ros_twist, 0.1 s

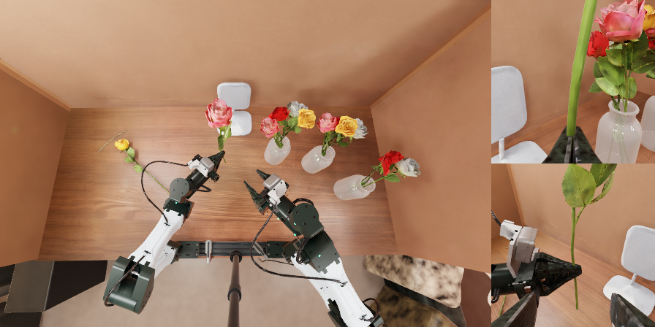R 250 -55 410, 71 68 -20, 69 -73 -4, 50. L 356 47 299, 73 -68 6, -68 -73 0, 4. Camera 149 -7 998, 24 -4 -97, 1 -100 4

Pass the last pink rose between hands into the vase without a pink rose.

right_twist: {linear: {x: 0.000, y: 0.000, z: 0.000}, angular: {x: 0.00, y: 0.00, z: 0.00}}
right_gripper: {position: 0.050}
left_twist: {linear: {x: 0.006, y: -0.002, z: 0.005}, angular: {x: 0.00, y: 0.00, z: 0.00}}
left_gripper: {position: 0.000}
